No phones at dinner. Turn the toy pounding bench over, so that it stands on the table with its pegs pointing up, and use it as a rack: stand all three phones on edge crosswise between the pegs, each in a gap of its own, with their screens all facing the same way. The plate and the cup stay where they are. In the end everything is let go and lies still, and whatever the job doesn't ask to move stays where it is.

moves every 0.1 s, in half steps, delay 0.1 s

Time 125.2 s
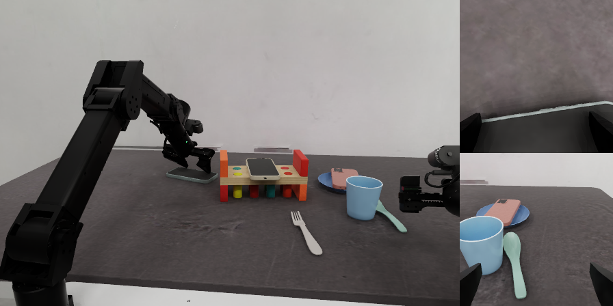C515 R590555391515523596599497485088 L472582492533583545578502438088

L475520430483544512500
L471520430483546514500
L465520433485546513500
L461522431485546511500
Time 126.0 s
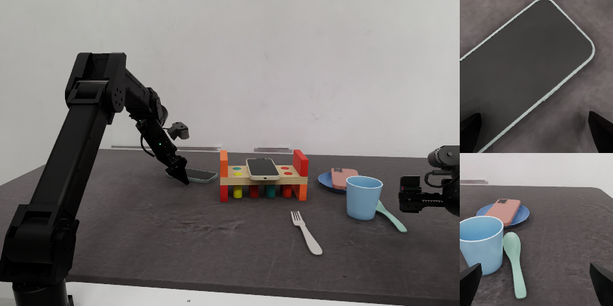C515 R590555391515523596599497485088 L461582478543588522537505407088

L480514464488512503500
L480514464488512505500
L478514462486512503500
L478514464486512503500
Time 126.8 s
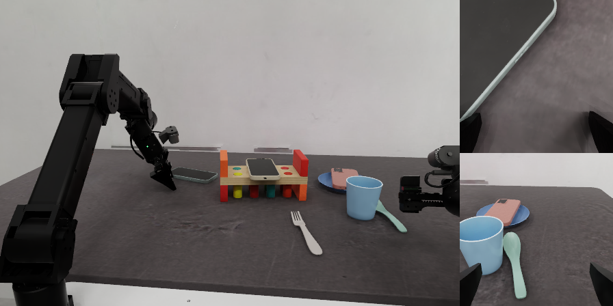C515 R590555391515523596599497485088 L456584472544589512522502403088

L499500490
L501500490
L501500492
L501500492
L501500490
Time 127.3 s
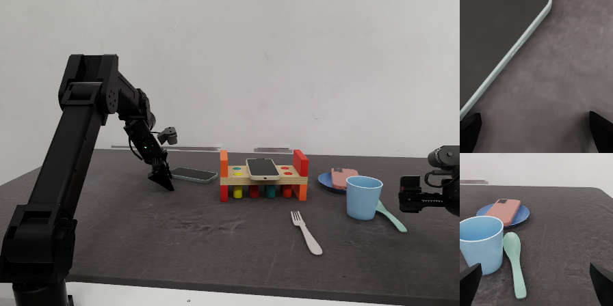C515 R590555391515523596599497485088 L455584471543589511521502402088

L501500492
L502500496
hold
hold
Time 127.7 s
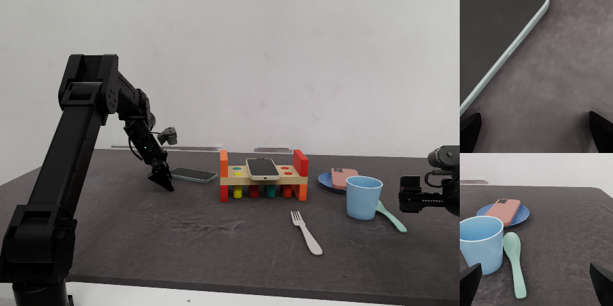C515 R590555391515523596599497485088 L455585471543590510520501402088

hold
hold
hold
L520494498505490487460
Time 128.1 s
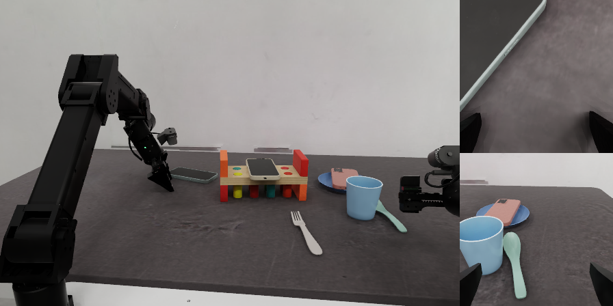C515 R590555391515523596599497485088 L455585470544590509520500402088

L538488494510480477460
L548486497513474471460
L553482505515472466460
L553488509517472466460
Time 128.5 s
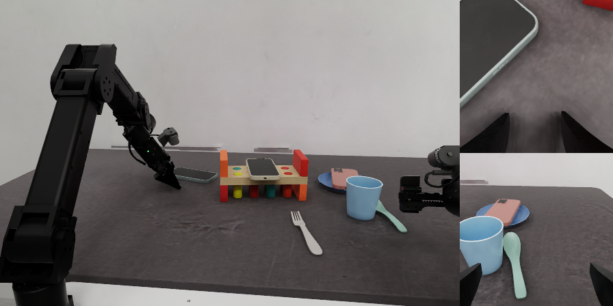C515 R590555391515523596599497485088 L462584467554582519532501405035

L553494511517472466474
L554500519517472468493
L555500525517472468500
L544496538512482481500
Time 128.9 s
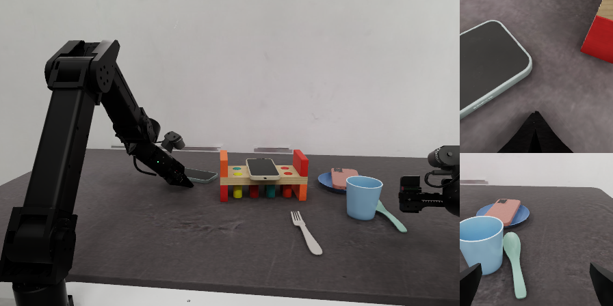C515 R590555391515523596599497485088 L472585467565568535547500412000

L531496547505492493500
L523498548500500502500
L522502542497504506500
L524510538495506511500
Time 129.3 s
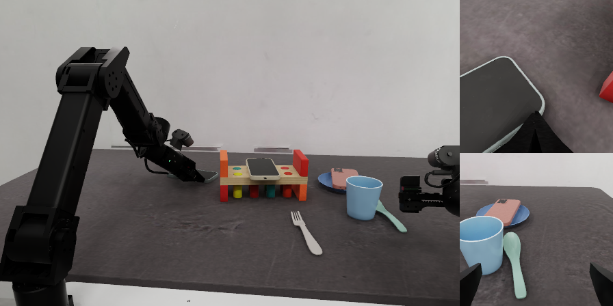C515 R590555391515523596599497485088 L478583475568562539550500413000

L522512538495508513500
L518516540495506513500
L516520537493506513500
L514520537493500511500
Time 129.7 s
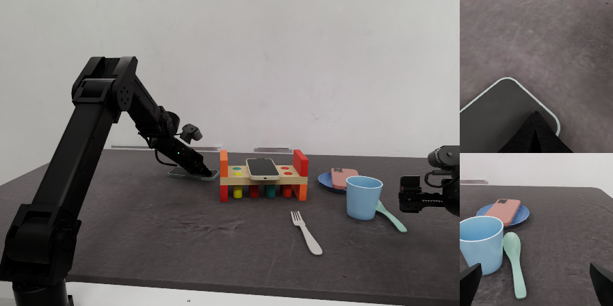C515 R590555391515523596599497485088 L483582485567566534544501410000

L510520537493496511500
L506518542495488507500
L504520542494482505500
L500518546498472502500
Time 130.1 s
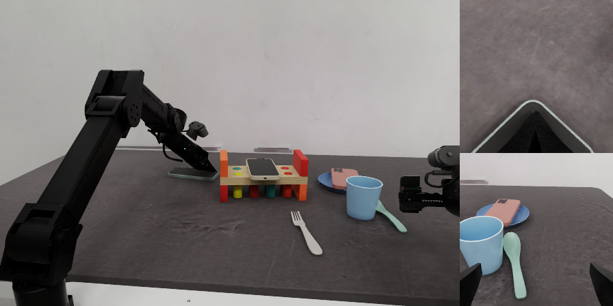C515 R590555391515523596599497485088 L485582494564568536548501412000

L497518549498464500500
L491516553502458500500
L487516551502454500500
L491512533502468500500
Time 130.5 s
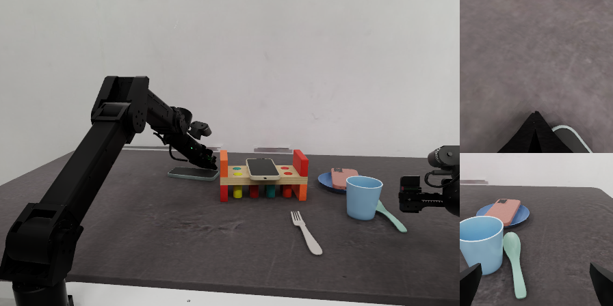C515 R590555391515523596599497485088 L486583500558567547563500423000

L489508529504470498500
L489504531504468498500
L487502531504468500500
L490502523504478500500
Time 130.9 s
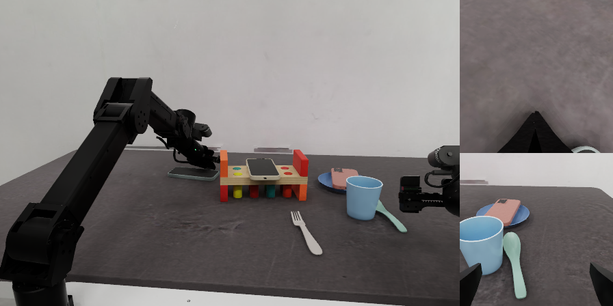C515 R590555391515523596599497485088 L484584505548566558578499437000

L492504521504482500500
L490506521504482500500
L490504521504480500500
L490500523504478500500
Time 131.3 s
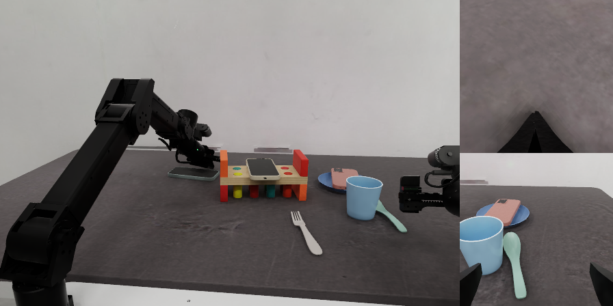C515 R590555391515523596599497485088 L483584507543565562582499443000

L490500525506478499500
L494500519504484500500
L495500513504490500500
L495500509504494502500
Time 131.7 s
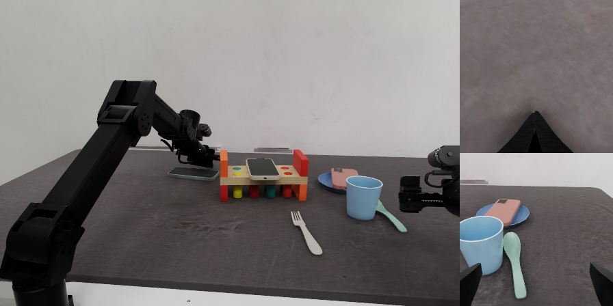C515 R590555391515523596599497485088 L482584509538564566587499451000

L495500509504494502500
L497500506
L497500506
L498500504
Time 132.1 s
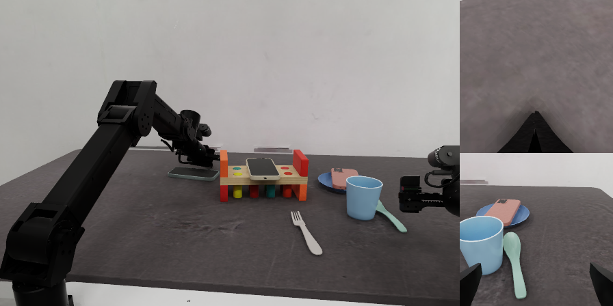C515 R590555391515523596599497485088 L482584510537564568588500452000

L498500504
hold
hold
hold
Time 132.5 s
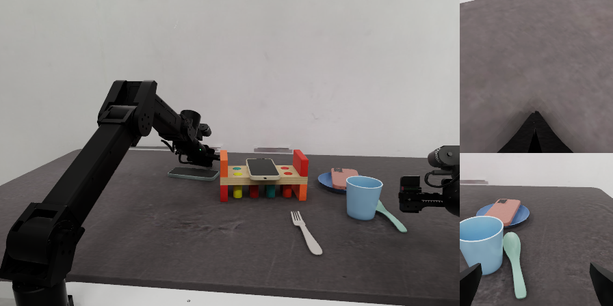C515 R590555391515523596599497485088 L482584510536563568588500453000

L498480500500502500540
L498460498498504498540
L478456484491518495540
L461456472489532491540
L444472463489534491540
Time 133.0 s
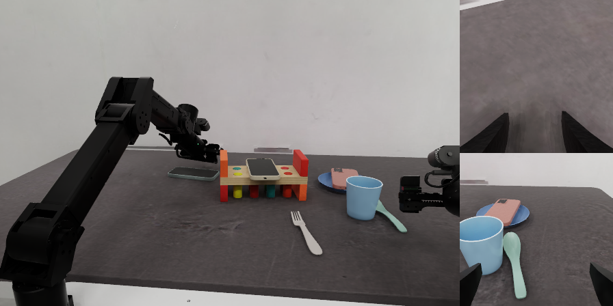C515 R590555391515523596599497485088 L480579509542565564585497447051

L448488461489530493529
L468496461491528493513
L483496465493524495500
L485494471495520494500
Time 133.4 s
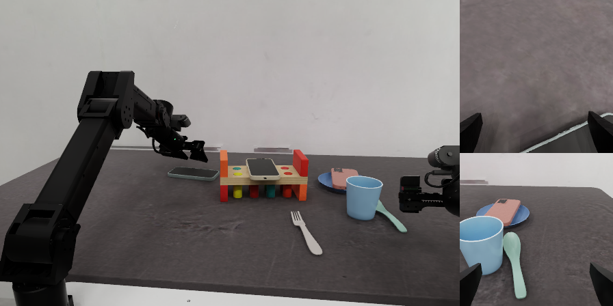C515 R590555391515523596599497485088 L470577503555566551574489434087

L484492475495518494500
L484490479495516494500
L488492483496514496500
L490500483496514496500
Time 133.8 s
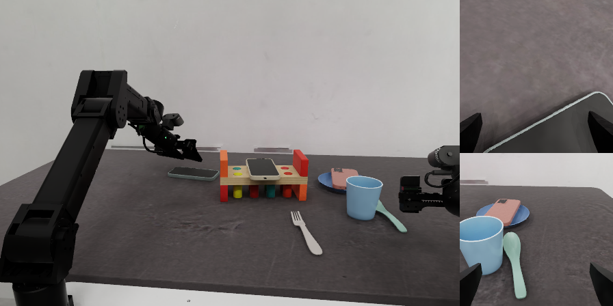C515 R590555391515523596599497485088 L467575501561565545568486428087

L490504481494514497500
L488502483495512494500
L490500483496510496500
L497498488498508496500
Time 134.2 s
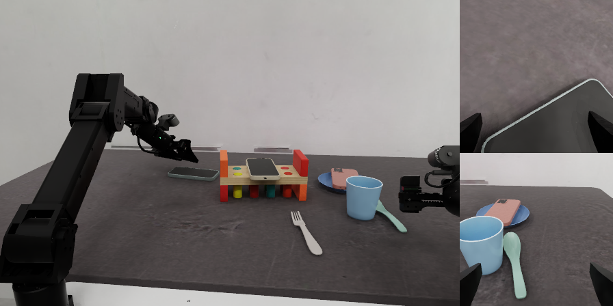C515 R590555391515523596599497485088 L464576499564565540564483425087

L501498492498506498500
L503500494
L503500494
L501500494
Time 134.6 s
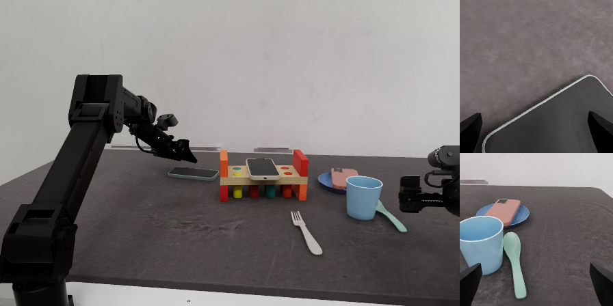C515 R590555391515523596599497485088 L464576498565565539563483424087

L503498494
L502498496
hold
hold
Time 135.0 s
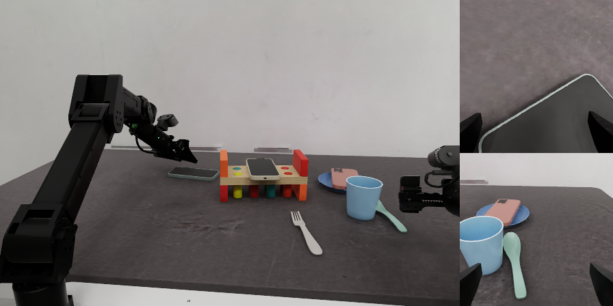C515 R590555391515523596599497485088 L465576498566565538562482424087

hold
hold
L491514507
L481526516
L481536512
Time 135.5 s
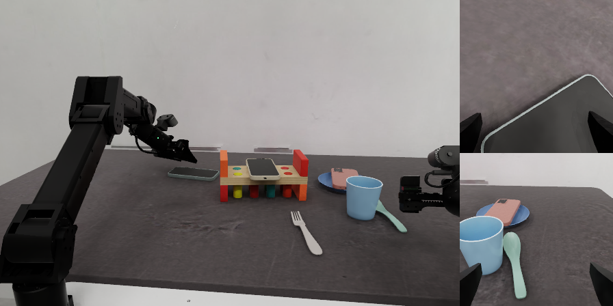C515 R590555391515523596599497485088 L464577499566565538562482423087

L488538505
L502520498
L511508493
L513502491
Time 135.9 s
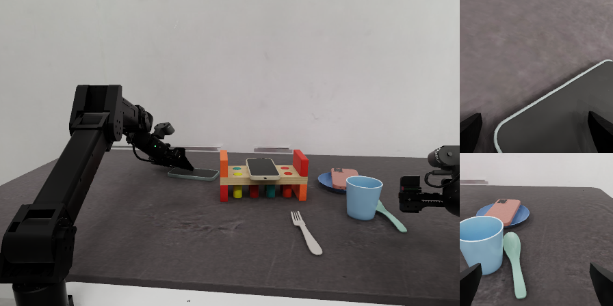C515 R590555391515523596599497485088 L461583499566565538562482423087

L515502487
L508504475498504500500
L503504464498510500500
L502504458498514500500
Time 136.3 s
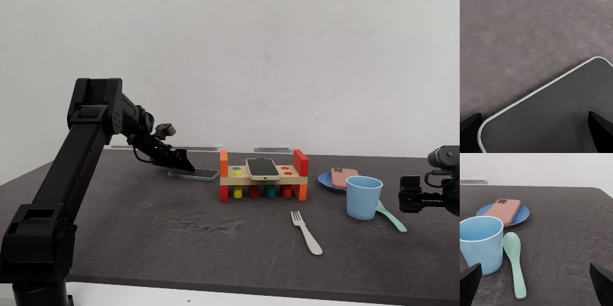C515 R590555391515523596599497485088 L463583496567565537560483422087

L501504452496516498500
L503504449496518498500
L505502447496518498500
L507504445496518498500
